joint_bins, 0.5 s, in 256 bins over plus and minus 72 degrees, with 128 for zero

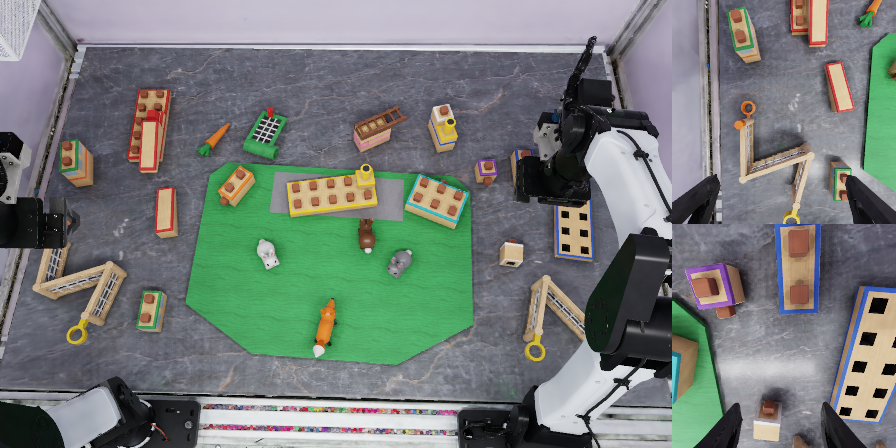R joints -7 108 84 -61 -4 -4, 373 -334 80, 11 6 -99, -5 -100 -6, 56. L joints 30 75 73 -66 12 28, 266 416 196, 41 -1 -91, 1 -100 1, 92. Camera -1 -28 863, 38 3 -93, 3 -100 -2

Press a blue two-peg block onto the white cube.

132 141 134 112 130 136 158 128 128 128 128 128 128 255
